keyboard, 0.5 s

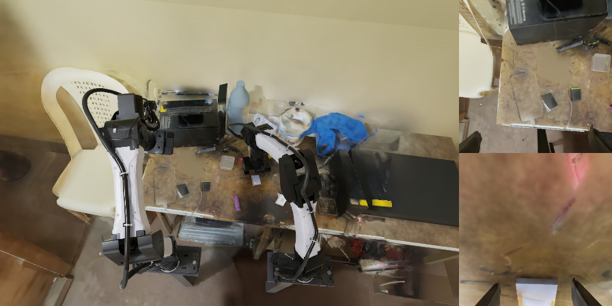R 126 955 491, 4 99 -14, 99 -2 15, 58. L -214 667 446, 3 88 48, 100 -1 -5, 92. Camera 970, 2 85 53, 100 -2 0

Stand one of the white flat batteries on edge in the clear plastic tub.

R> x5
